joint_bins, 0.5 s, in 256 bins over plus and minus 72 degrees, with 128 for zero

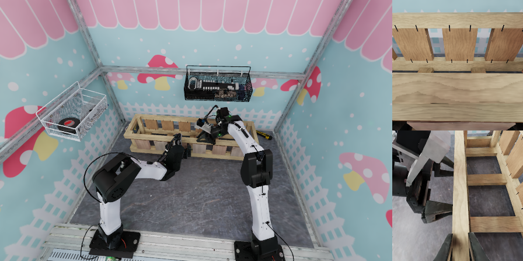R joints 17 133 127 -61 -51 -61, 458 -23 179, 0 82 -58, 100 -1 -1, 19. L joints -36 111 55 37 -35 -12, 460 84 120, 96 1 -27, 1 -100 0, 93. Camera -105 -41 824, 70 4 -72, 7 -100 1

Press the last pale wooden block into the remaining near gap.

128 129 129 127 130 128 160 123 119 116 129 121 125 254
